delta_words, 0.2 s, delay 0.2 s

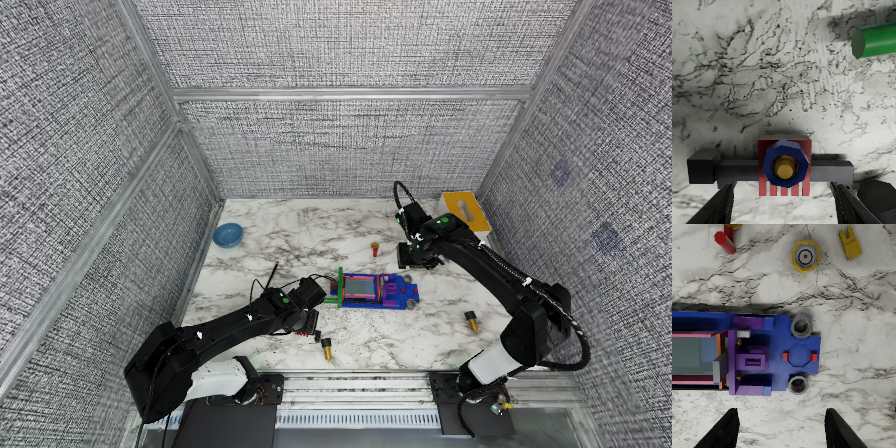R 216 716 441, 0 96 26, 100 0 0, 53. L -111 834 309, 5 97 26, 98 0 -19, 61. Camera 897, -1 77 64, 100 1 0

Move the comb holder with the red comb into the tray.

R right 0 tipaway 0 open 1 L right 7 down 31 away 14 tipaway 1 tipright 1 open 1
